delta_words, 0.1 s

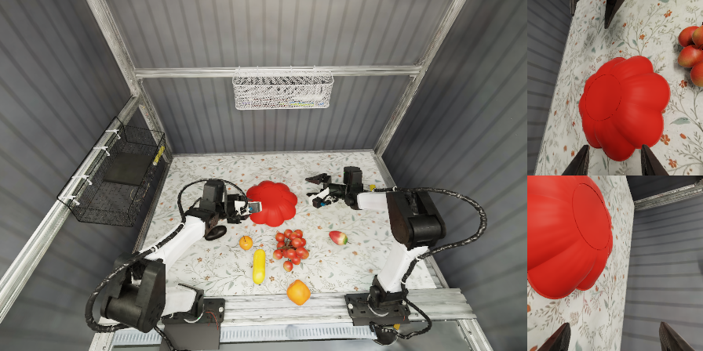R 184 743 561, -84 33 42, -16 -91 38, 72. L -60 705 444, 67 56 48, 8 58 -81, 40. Camera 860, -1 76 65, 100 1 0

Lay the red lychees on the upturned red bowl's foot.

R up 8 tipaway 1 open 1 L right 12 up 2 near 30 tipnear 9 ccw 7 tipleft 1 close 1
